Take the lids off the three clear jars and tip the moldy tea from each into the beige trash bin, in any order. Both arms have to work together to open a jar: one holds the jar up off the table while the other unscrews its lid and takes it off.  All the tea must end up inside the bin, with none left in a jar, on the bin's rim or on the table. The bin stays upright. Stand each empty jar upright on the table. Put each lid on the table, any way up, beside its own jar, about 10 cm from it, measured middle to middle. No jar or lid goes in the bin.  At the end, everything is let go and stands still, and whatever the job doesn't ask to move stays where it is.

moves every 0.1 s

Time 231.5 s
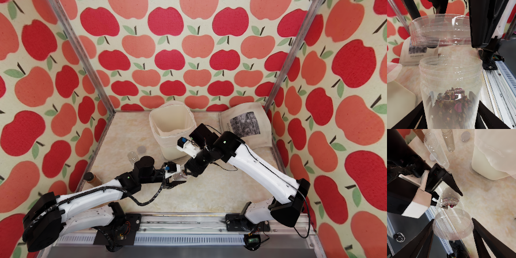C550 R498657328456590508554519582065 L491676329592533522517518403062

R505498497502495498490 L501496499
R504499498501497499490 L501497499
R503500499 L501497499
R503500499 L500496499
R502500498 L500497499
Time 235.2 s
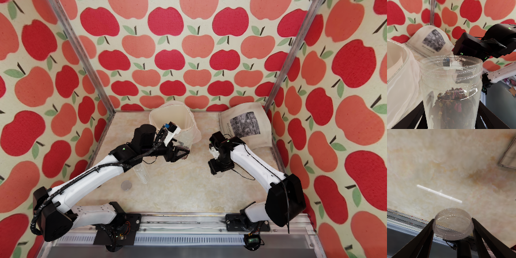C550 R534695341495600501595504532065 L492646349586542530547461421062

R525568518494522491490 L481479534438465498490
R518559513496517493490 L479488533439463498490
R514551509498513495490 L479494532440461498490
R509539506500508496490 L481503530441461497490
R507530503501505497490 L482510529442461496490
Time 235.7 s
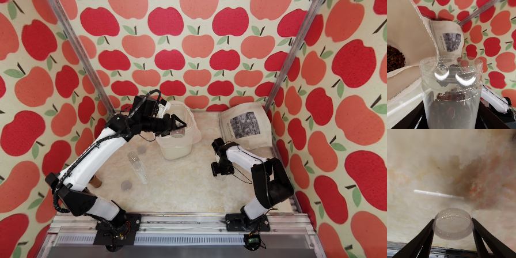C550 R540714344500600495599501515065 L487632364576556533563423486062

R505522502501503497490 L486516527441465492490
R505518500500502496490 L490518525441468488490
R506514498498502496490 L494514522440474481490
R507512495498502496490 L498507519441479475490
R508511494497502495490 L496493519442485469490
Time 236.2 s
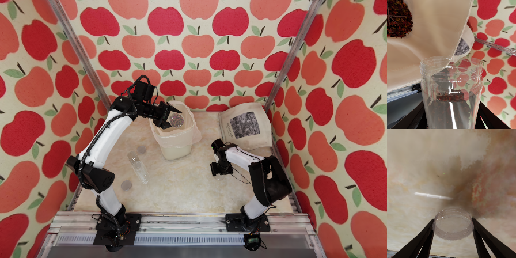C550 R539717346499600498599502514065 L483633377578559522538428558062

R508510493497502495490 L494483520443490465490
R508510493497502495490 L490475517448495464490
R508510492497502495490 L488473512452500466490
R508510492497501495490 L490477505462504472490
R508510492497501495490 L493480501470506478490
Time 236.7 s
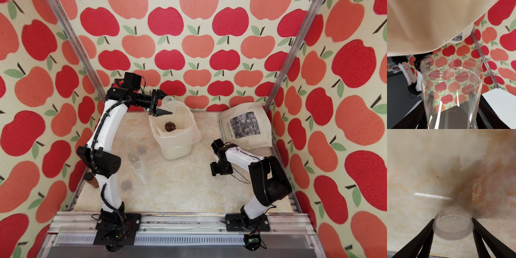C550 R539717347499600499599502514065 L476623387595531507508456590062

R508510492497501495490 L498491497478506486490
R508510492496501495490 L501499497485504492490
R508510492496501495490 L503505497488503496490
R508510492496501495490 L502508500491502498490
R508509492497501495490 L502507500493502498490
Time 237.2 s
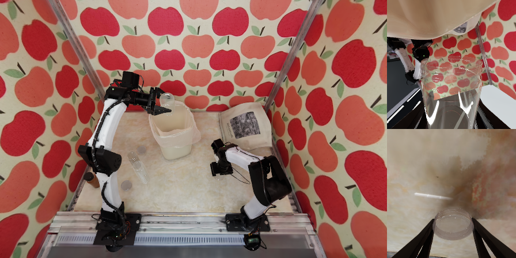C550 R539717347499600498599501514065 L476620386597523501507466594062

R508509492497501495490 L502507500494501499490
R507508492497501496490 L501508501494501499490
R506507493497501497490 L501507501494501499490
R506507493497501497490 L501505500495501499490
R506507493497501497490 L501505500495501499490
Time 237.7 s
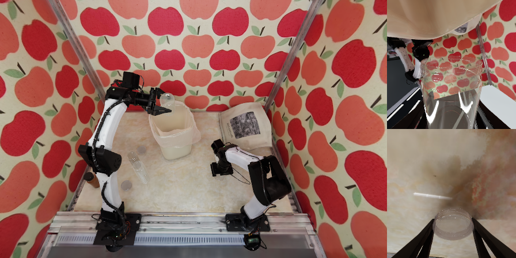C550 R539718346500600498599501514065 L476620386598522500507467594062

R506507493497501497490 L501506500495501500490
R506506493497501497490 L501506500495501500490
R506507493497501497490 L501506500495501500490
R505506494498501497490 L501507500495501500490
R505504495498501497490 L501508501495501500490
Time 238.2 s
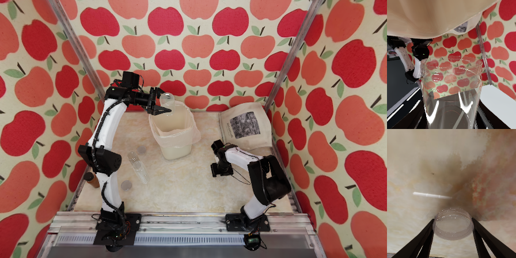C550 R540718345500600497599500513065 L476620386598522500507467594062

R504504496498501497490 L501508501495501500490
R504504496 L501508501495501500490
R504503496 L501508501495501500490
R503503496 L501508501495501500490
R503503497 L501507501495501500490
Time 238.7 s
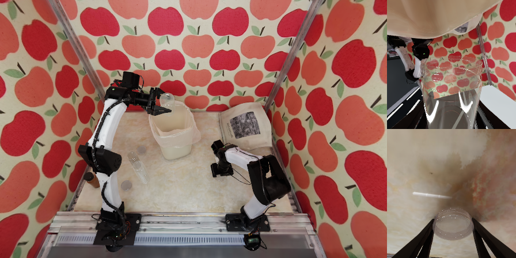C550 R540719345501600497599500513065 L476620386598522500507468594062

R503503497 L501507502496501500490
R503503497 L501505501
R503502497 L500503500
R503502497
R503502497
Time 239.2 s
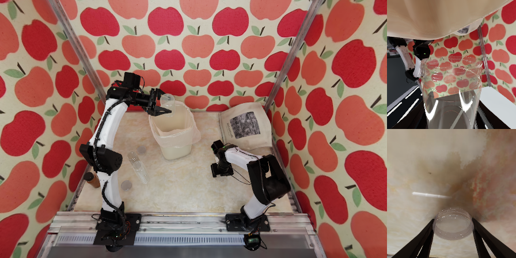C550 R540719345501600496599499513065 L476621386597522499508470595062

R502502497
R502502497
R502501497499500499524 L508502500504502500509
R502501497499500499524 L515503499509503501500
R502500497499500499516 L533505497521507503500
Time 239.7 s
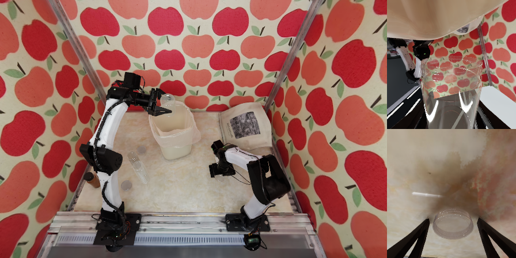C550 R540719345502600496599499513086 L478621386597522498510467594062

R502500497 L548508494532510504500
R502493497 L565508491546512505500
R502487497 L573510492555511505500
R504473496500502499500 L575506493564508503500
R506459497502503500500 L573500494570506501500
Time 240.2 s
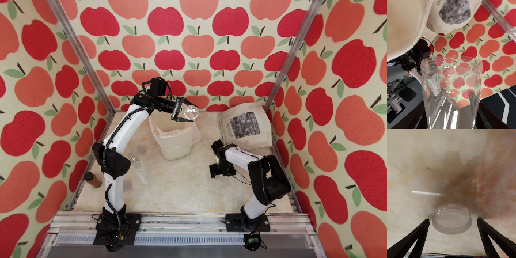C550 R541716344502600495599498513086 L506629378595530490530428563062

R515448489503506501500 L568496496574501498500
R525446479502509500500 L564487498577498495500
R532453467498510499500 L557489501579494493500
R534461461496510498500 L552489506580491491500
R527472466496507498500 L541501511578487492500
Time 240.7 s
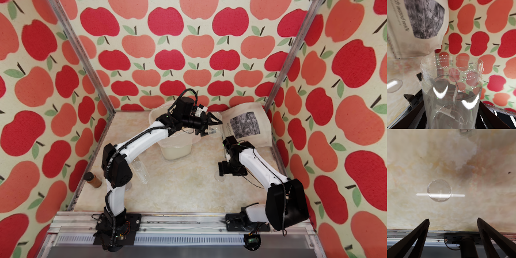C550 R549700338501600498600499502086 L530641371594534504534406499062

R520479472497504498500 L533507514576484492500
R511488481497502499500 L520515515572483494500
R506494488 L511517514569482494500
R503496494 L501520513563483496500
R502497496 L495527512558484498500
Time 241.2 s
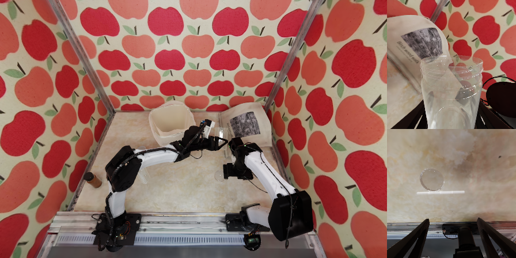C550 R554696331501600495600498496086 L539668370591523534540435435062

R501496498 L488538509551485502500
R501497498 L482545504547486505500
R501497498 L477542499543488506500
R501497499 L474538495541489507500
R501497498 L475528495537491505500
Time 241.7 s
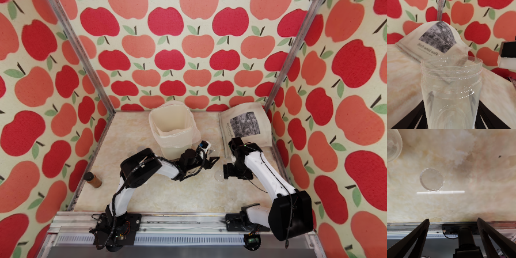C550 R554696331501600495600498496086 L531699368585520549553477418062

R501497498 L477521495532492504500
R501496498 L483509497526493500500
R501497498 L488502499520494498500
R501496499 L492500501514495496500
R501497499 L492505502509495497500
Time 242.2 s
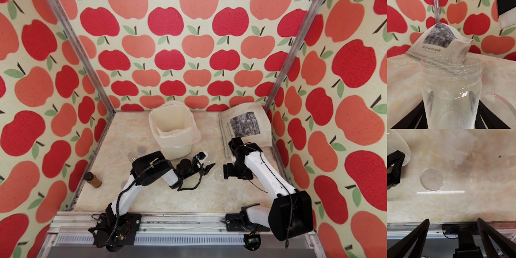C550 R554696331501600495600498496086 L527707366583511554554499416062

R501497499 L493506501505495498500
R501497499 L493508501503495499500
R501496498 L494508502501495500500
R501497498 L494508502500495501500
R501497499 L494508502500495501500
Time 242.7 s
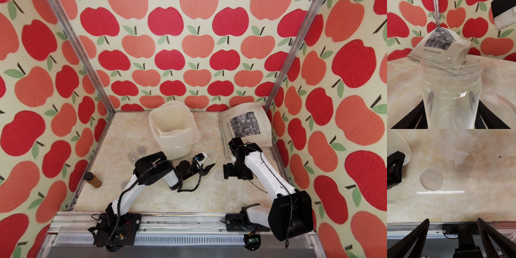C550 R554696331501600495600498496087 L527707366584507554554500416062

R501497499 L494508502500495502500
R501497499 L494508502500495502500
R500497499 L494508502499495502500
R500497499 L494508502499495502500
R500497499 L494508502499495502500
R500497500 L494508502499495501500
R500497500 L494508502499495501500
R500497500 L494508502499495502500
R500497500 L494508502499495502500
R500497500 L494508502499495502500
R500497500 L494508502499495502500
R500497500 L494508502499495501500
R500497500 L495508501499496501500
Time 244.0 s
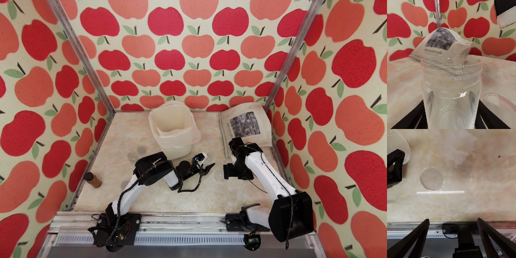C550 R554695331501600495600499497087 L527707366583506556556501417062

R500498501 L495508501499497501500
L495508500499497502500
L495508500499498502500
L496507500
L496508500
L496508500
L496508500
L496508499
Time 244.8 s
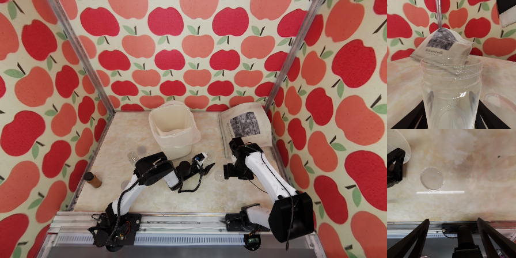C550 R554695331501600495600499497087 L527707367582506557557501418062

L496507499
L496507499
L496507500
L496507500
L496505499499499502533
L497503499499499502533
L498495499499499501518
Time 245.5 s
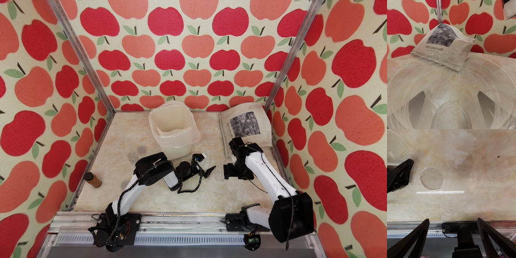C550 R554695331501600495600498497087 L526710366581510557558501418094

L499485500
L496477498
L494467496503500496500
L488458491504500494500
L484454488504500494500
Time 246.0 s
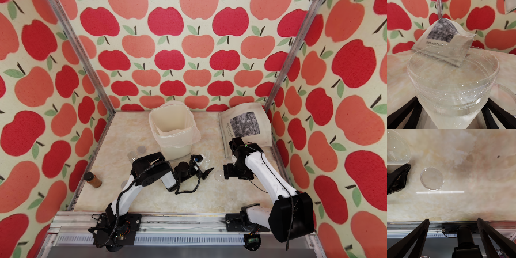C550 R554695331501600495600498497087 L522710364580515557558501419094

L477450483505500494500
L473446481505500493500
L465442476505500494500
L460440472505500494500
L452441467505500495500
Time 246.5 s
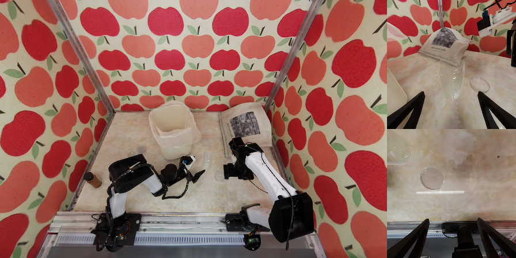C550 R554695331501600495600498497087 L507696354580515557558502418094

L448445463505501496500
L449457464504500496500
L454467465503500496500
L467480475501500496500
L476487482500500496500
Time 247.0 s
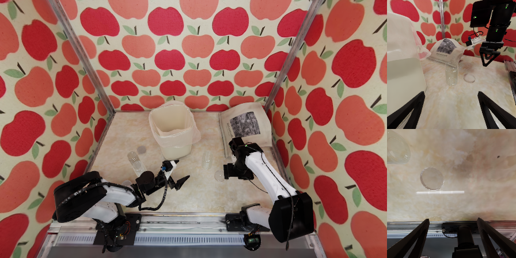C550 R554695331501600495600498497087 L488683340581510558558503419094

L488491491500500496500
L494492495500500497500
L498490498501500496500
L499487499502500495500
L499485500502500494500
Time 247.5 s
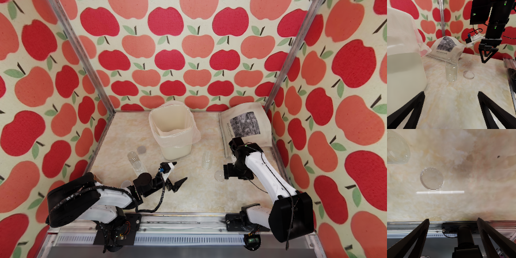C550 R554695331501600495600498497087 L486685339581513558558502418094

L499485499502500494500
L499485499502500494500
L499485499502500494500
L499485499502500494500
L499486499502500494500
L499485499502500494500
L499485499502500494500
L499485499502500494500
L499485499502500494500
L499485499502500494500
L499486499502500495500
L500487500502500495500
L500491500502500497500
L500495500
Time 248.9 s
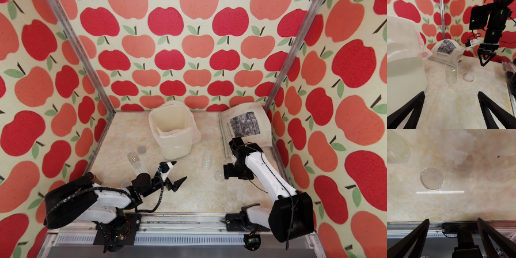C550 R554695331501600495600498497087 L486682339581509558558501419094

L500496500
L500496500
L500496500
L500496500
L500497500
L500496500
L500496500
L500497500
L500496500
L500496500
L500496500
L501497500
L501497500
L500497500
L500497500
L500498500
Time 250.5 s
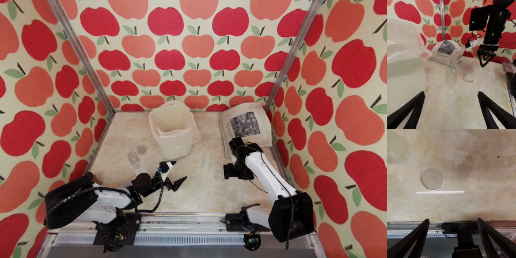C550 R554695331501600495600498497087 L486682339581509558558501419094

done
